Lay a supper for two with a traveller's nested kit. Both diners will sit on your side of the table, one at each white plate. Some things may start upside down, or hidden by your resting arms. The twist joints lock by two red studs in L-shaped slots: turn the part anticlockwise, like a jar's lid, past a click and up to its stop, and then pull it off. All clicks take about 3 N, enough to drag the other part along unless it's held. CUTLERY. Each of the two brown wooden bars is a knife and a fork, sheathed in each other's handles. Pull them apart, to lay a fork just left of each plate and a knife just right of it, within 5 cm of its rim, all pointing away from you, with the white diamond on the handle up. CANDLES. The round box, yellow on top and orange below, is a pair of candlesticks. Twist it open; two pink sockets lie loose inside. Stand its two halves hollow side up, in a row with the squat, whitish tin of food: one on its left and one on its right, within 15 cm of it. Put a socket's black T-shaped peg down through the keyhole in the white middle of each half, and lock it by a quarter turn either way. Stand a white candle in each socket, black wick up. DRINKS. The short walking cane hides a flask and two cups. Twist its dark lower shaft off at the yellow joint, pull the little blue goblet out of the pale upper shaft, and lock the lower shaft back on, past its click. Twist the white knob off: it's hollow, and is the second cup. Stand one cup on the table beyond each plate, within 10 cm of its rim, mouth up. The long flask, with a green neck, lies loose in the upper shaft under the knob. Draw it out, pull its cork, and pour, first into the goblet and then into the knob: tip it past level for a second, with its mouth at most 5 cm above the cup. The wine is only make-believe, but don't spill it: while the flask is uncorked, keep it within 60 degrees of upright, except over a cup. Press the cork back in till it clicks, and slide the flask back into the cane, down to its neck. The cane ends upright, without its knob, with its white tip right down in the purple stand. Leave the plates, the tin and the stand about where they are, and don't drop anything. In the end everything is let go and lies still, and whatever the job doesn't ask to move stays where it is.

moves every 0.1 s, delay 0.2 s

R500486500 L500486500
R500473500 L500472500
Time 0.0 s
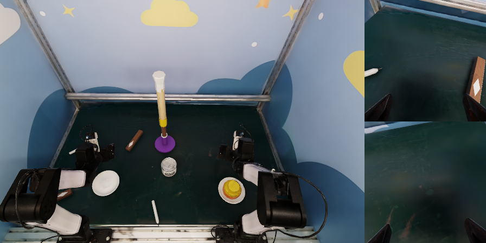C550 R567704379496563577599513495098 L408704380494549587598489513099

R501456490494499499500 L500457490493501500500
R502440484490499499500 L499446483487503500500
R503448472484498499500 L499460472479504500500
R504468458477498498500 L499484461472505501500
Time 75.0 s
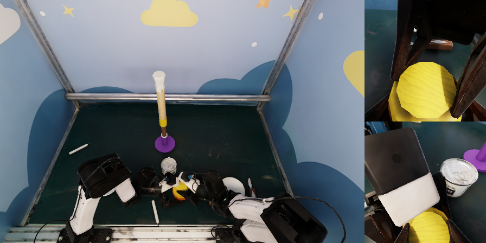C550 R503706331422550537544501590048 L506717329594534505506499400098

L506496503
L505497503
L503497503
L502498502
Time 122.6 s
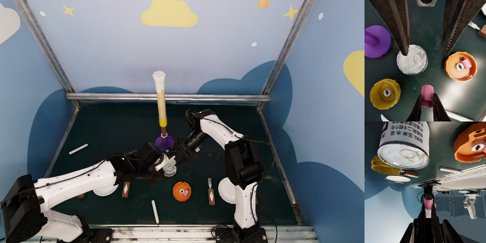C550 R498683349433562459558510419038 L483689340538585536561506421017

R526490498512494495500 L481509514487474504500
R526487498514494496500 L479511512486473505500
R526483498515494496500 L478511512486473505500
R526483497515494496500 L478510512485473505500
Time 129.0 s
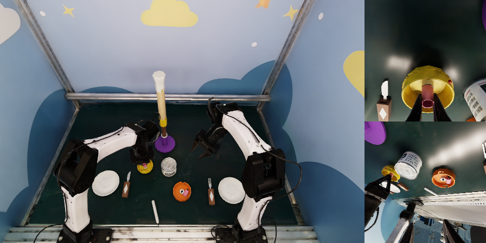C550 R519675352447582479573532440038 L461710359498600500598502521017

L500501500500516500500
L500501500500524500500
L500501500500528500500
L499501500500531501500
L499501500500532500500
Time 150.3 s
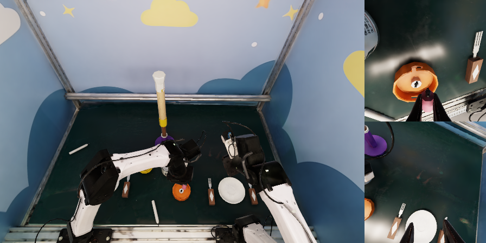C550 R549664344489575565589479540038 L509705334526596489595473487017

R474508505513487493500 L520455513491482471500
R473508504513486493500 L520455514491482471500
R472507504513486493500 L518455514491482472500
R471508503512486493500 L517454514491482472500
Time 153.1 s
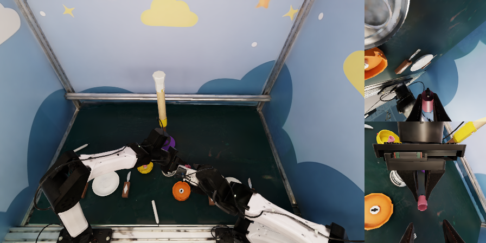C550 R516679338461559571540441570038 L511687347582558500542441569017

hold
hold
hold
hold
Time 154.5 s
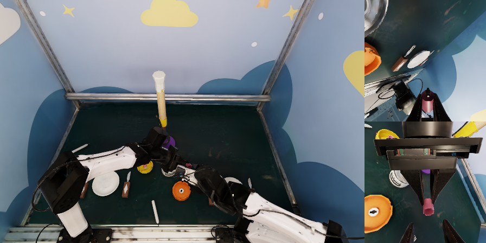C550 R515681340463560571539440570038 L511687347582557500542440568017

R494497509502500504500
R495500510
R495501510501500502500
R496502509
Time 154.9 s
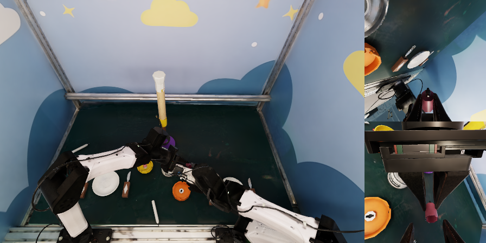C550 R513683342463559572539440570038 L511687348582557500542440568017

R495502509
R497499507
R497498505
R498496503
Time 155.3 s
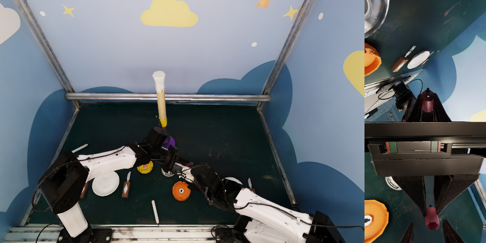C550 R513685343463559572539440570038 L511687348582557500542440568017

R498497502
R499498502
R499498502
R499498502
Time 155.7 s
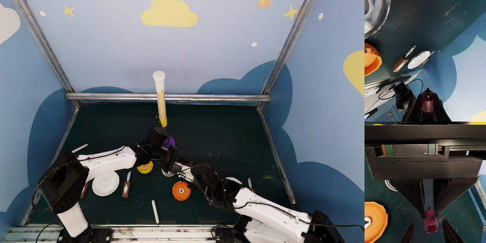C550 R512684344463559572540440570038 L511687348582557500542440568017

hold
hold
hold
hold
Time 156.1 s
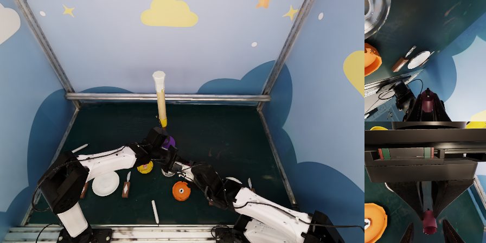C550 R512684344462558572540440570038 L511687348582557500542440568017

R500499500500500499495
R500499500500500499495
R500499500500500500490
R500499500500501500490
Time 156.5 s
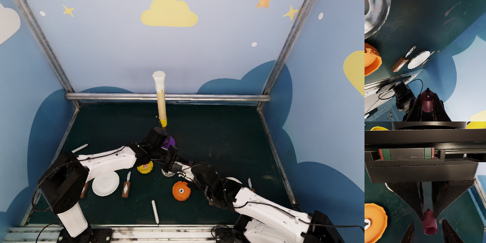C550 R512684344462558572540440570034 L511687348582557500542440568017

R500499500500501500490
R500499500500501500490
R501499500500501500490
R501499500500501500490
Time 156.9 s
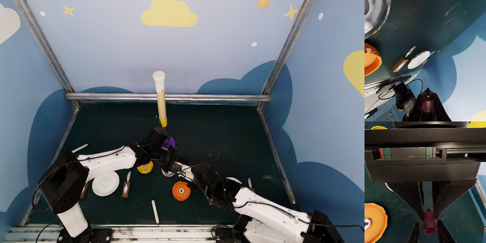C550 R512684344462558572540440570020 L511687348582557500542440568017

R501499500500500500491
R500499500500500500495
R500499500500500500495
R500499500500500500495
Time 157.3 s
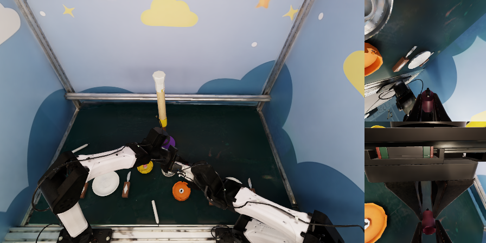C550 R512684344462558572540440570017 L511687347582558500542441569017

R501499500500500500505
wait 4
L501499501500500499522
L501499501500500499522
L501499501500500499514
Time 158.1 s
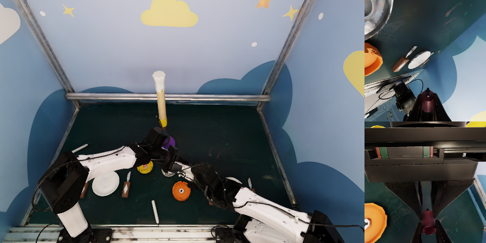C550 R512684344462559572540440570017 L511687347582557500542440569025

R499497501
R498497501
R498497501
R498498501 L497499499
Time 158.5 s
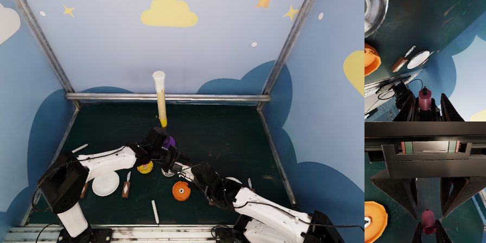C550 R513685344463559571539440570017 L511687348582557500541440568038

R499498501 L494498499
L487494498498500501500
L479490497
R498501499499499500500 L468486494497501504500
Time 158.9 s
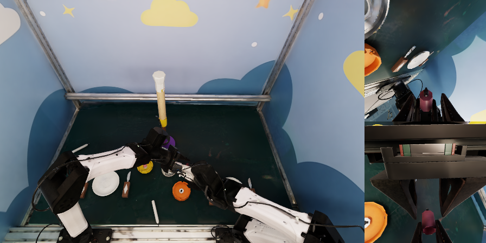C550 R513684344463559572540440570017 L511687348582557500541440568038

R498502497498498500500 L459482490497501506500
R496507492495493497500 L454480491501503509500
R496512488492489494500 L451483491505504512500
R497515486491484489500 L453485493508506513500
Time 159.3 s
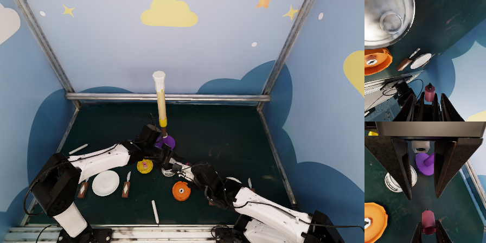C550 R512684344461559571539441571017 L500684349579561501542444571038

R499517486491481485500 L456484496511507514500
R499519485491478482500 L458481500514507514500
R500521484491477480500 L457481502516507514500
R500521483491476480500 L456482502516507515500
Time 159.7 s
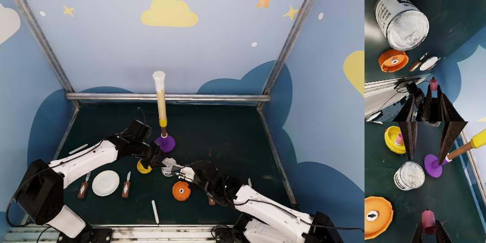C550 R511685342457566561523442578017 L488681349572569503551444566038

R501521482490475480500 L455483502516507515500
R502522482490475479500 L456483502515507515500
R503522481490475479500 L456483501515508515500
R503522481490475479500 L456482501515508515500
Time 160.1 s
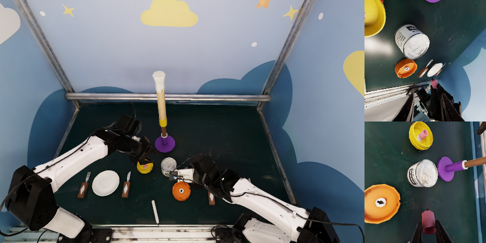C550 R509687340457576548496445583017 L476678352564577510561443555038

R505522480489475479500 L456482501516507516500
R505521480489475479500 L456481501516507516500
R507521479489475478500 L456481501516507516500
R507521479489475478500 L456481502515507516500
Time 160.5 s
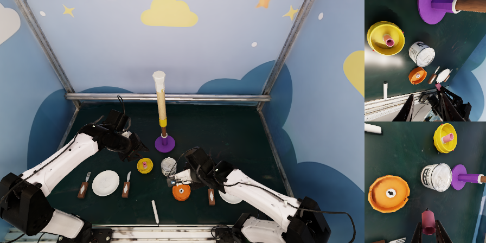C550 R508689337461585535469452582017 L464675354554582518570444545038

R508522478488475478500 L456482502515507516500
R507522477488475478500 L458481502515507515500
R507521476488474478500 L459480502516508515500
R505520476488474479500 L466480501514507513500
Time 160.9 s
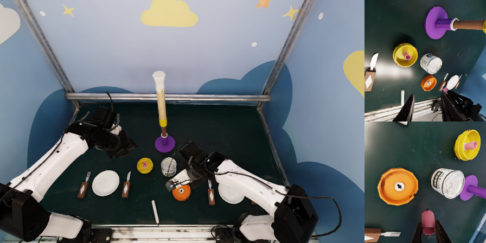C550 R507692336470593523445464575017 L452672357545585527578448535038

R505519478489474479500 L472482499512507511500
R504520479489475479500 L482486497508506508500
R504522479490475479500 L488488496506504506500
R508527480491480481500 L493489496504503504500
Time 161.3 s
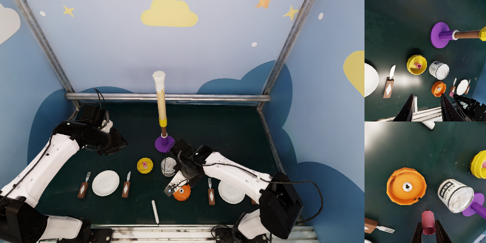C550 R504694335478597514427474563017 L445669358540586533583451526038

R513530482492485484500 L494489496503502503500
R516530483492489486500 L495489495503501503500
R515528485493492488500 L495489496503501503500
R515526485493493489500 L496490496503501502500
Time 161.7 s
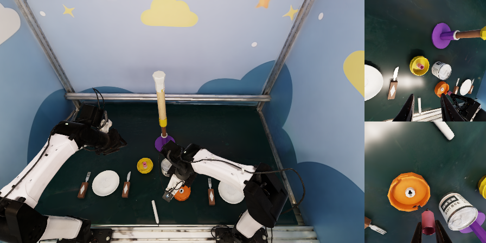C550 R501699333487599508414485549017 L443669358538586533585453523038

R516526484493495489500 L497493497
R518526483493496489500 L498498498
R519527482492497489500
R519528481492497489500
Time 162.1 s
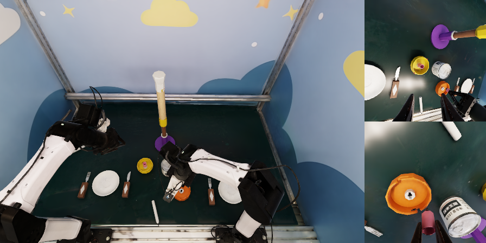C550 R501701333488599507413486546017 L442666357537586536586454521038

R519525482493497490500
R519522482493497490500
R518519483493498490500
R517517483493498490500
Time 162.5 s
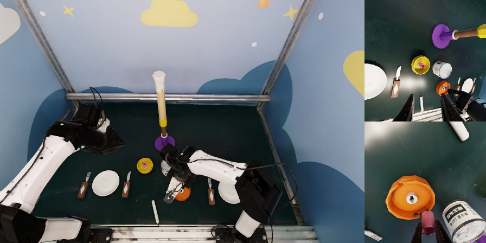C550 R501704333489599506412487546017 L442666357537586535586454521038

R518517483493498490500
R518517483493498490500
R517515485494498491500
R513510489495499494500
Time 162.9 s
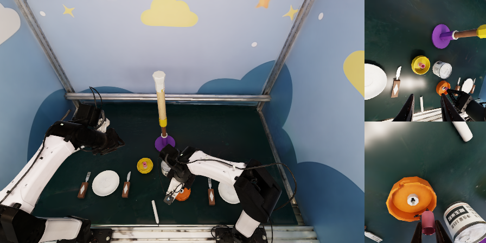C550 R502706332491599505411490545017 L442666357537586535586454521038

R508504493497499496500
R504501496
R502500498
hold
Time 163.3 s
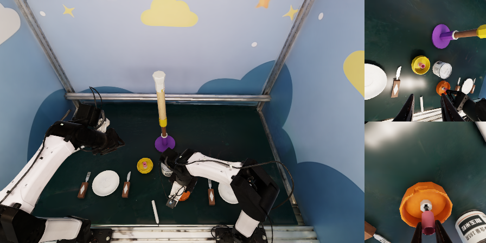C550 R505708329497600501411496545017 L442666357537586535586454521038

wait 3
R498500500
R496501500
R496501500
R497500501
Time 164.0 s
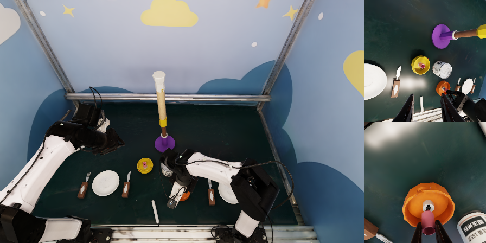C550 R505708329497600500410497544017 L442666357537586535586454521038

R497498502
R497498502
R497498502
R497498502
R497498502
R497498502
R497498502
R498498502
R497498502
R498498502
R498498502
hold
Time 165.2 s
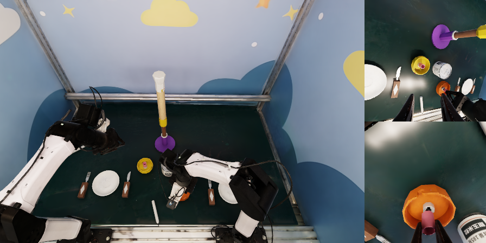C550 R505709328498600500410498544017 L442666357537586536586454521038

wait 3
R500503501499499499500
R500506501
R500507500
R501509500498500497500
R501510500497500497500
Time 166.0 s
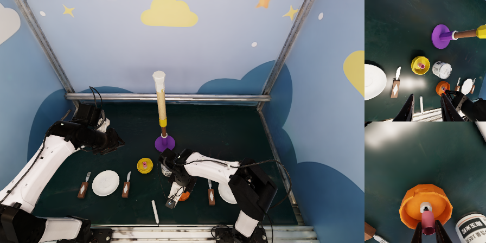C550 R504709329498600500410498544017 L442666357537586536586454521038

R501509500497500497500
R501505500
R502503499
R502503499
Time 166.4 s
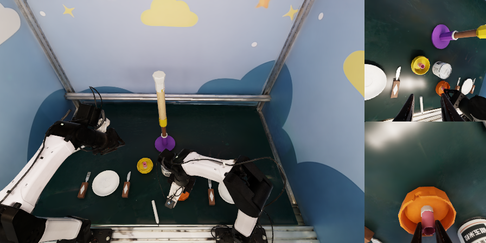C550 R504711329499600499410500544017 L442666357537586536586454521038

R503503499
R503503499
R502503498
R502503498
R502503498
R502503498
R502503498
R502503497
R502503498
R502502498
R502502497499504499500
R502502498499508499500
R502502498499516499500
R502502498499523499500
R502502498499528499500
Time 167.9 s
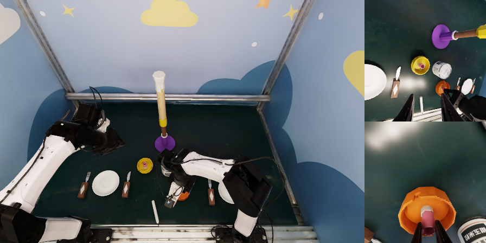C550 R504711329500600498412500548017 L442666357537586536586454521038

R502502498500531499500
R502502498500532499500
R503502498500533499500
R503502499500533499500
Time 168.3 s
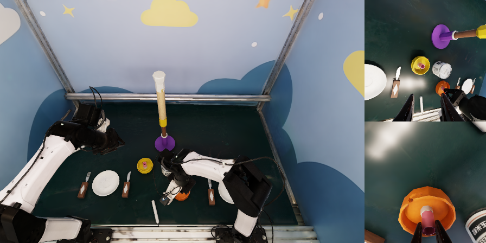C550 R504711329499600498427501569017 L442666357537586536586454521038

R503502499500533499500
R503502498500533499500
R503502498500533499500
R503502498500533499500
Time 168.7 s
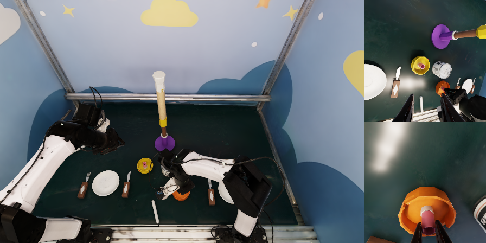C550 R504711330499600498450501587017 L442666357537586536586454521038

R503502498500532499500
R503502498500532499500
R503502498500532499500
R503502498500533499500
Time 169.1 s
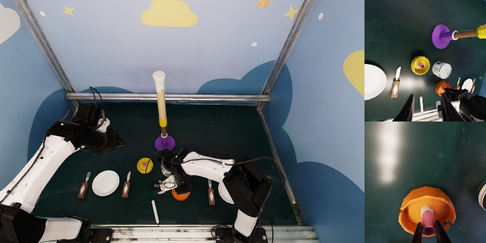C550 R504711330499600499478501597017 L442666357537586536586454521038

R503502498500533499500
R503502497500533499500
R502502497500533499500
R502502497500532499500
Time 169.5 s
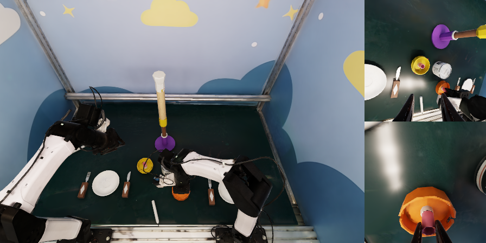C550 R504711330499600499507501600017 L442666357537586536586454521038

R503502497501532498500
R502502497501528498500
R502502497501524498500
R502502497500516499500
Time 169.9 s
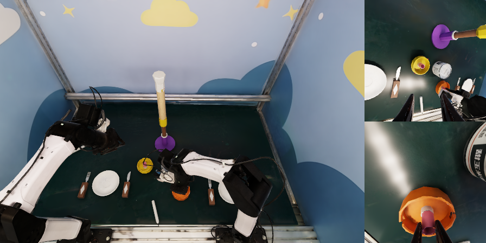C550 R504711330499600499532501595017 L442666357537586536586454521038

R502502497500510499500
R502502497500506499500
R502502497500504499500
R502502497
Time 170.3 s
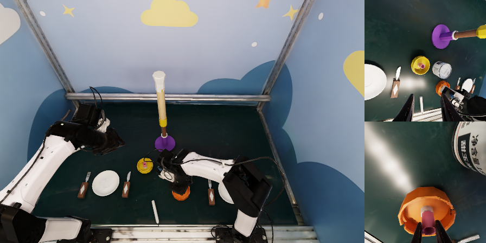C550 R504711330499600500546500589017 L442666357537586535586454521038

R502502497
R502502497
R502502497
R502502497
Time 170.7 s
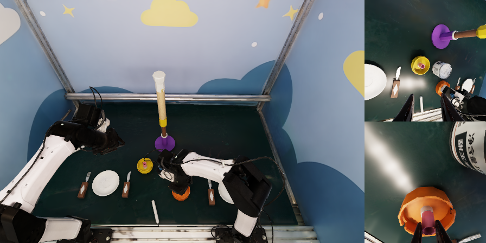C550 R504711330500600500548500588017 L442666357537586535586454521038

R502502497
R502502497
R502502497
R502502497
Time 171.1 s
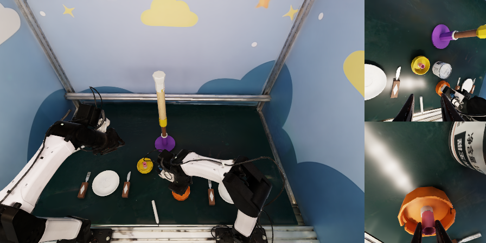C550 R504711330500600501549500587017 L442666357537586535586454521038

R502495497
R502489497
R505476504
R509464511499502500500
R511464528501504501500
R513470542503505503500
R517479545503505503500
R517485543503504502500
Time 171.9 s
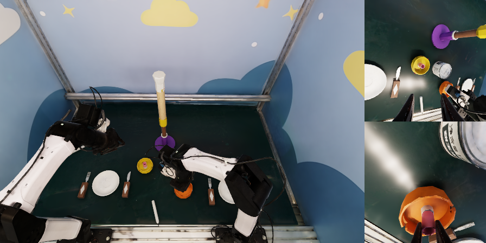C550 R508705335502600498553501585017 L442666357537586535586454521038

R514487540503502502500
R509485537504501503500
R507485534505501503500
R505485528505500503500
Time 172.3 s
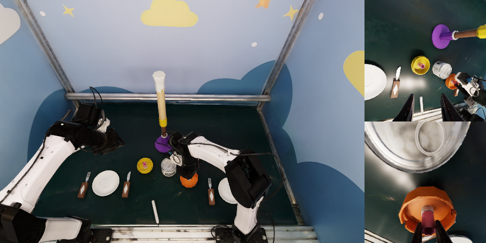C550 R514705345503600496559501581017 L442666357537586535586454521038

R504485525505500503500
R504485523505500503500
R503485522505500503500
R502485521505500503500
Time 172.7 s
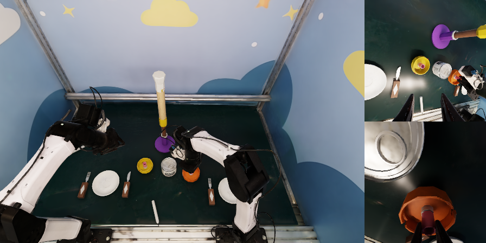C550 R516705351503600496560502580017 L442666357537586535586454521038

R502485520505500503500
R502485520505500503500
R502484519505500503500
R501484517505500503500
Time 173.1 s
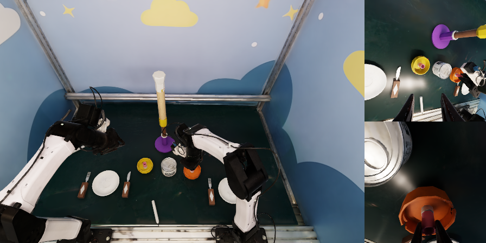C550 R518705353502600496562502579017 L442666357537586535586454521038

R499485514505499503500
R499485512505499503500
R499485512505499503500
R498485512505499503500
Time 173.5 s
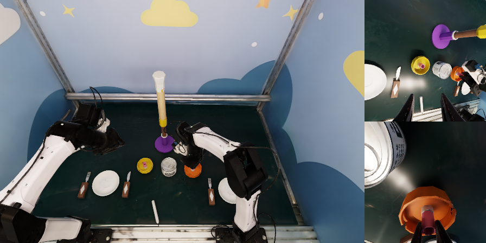C550 R518705355502600496562502579017 L442666357537586535586454521038

R499485512505499502500
R499487510504500502500
R499490507503500502500
R500493503
R500495501
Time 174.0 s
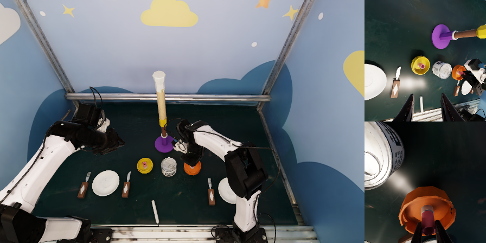C550 R518703357501600499562501579017 L442666357537586535586454521038

R499495501
R499495501
R499495501
R499496501
R499497501
